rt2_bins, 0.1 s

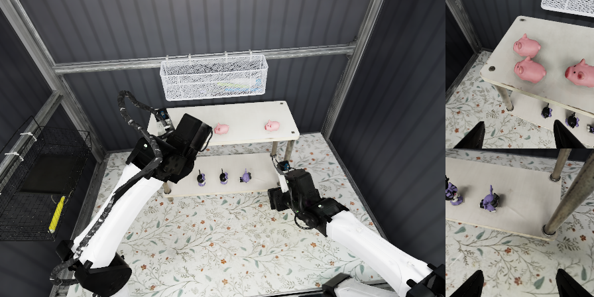R 320 -203 175, 75 13 -65, 18 -98 1, 71. L 359 131 391, 79 27 -54, 31 -95 -2, 65. Camera -120 10 874, 69 -4 -72, -10 -99 -4

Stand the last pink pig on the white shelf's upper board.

0 128 128 128 128 128 128 61 128 128 128 128 128 128 78
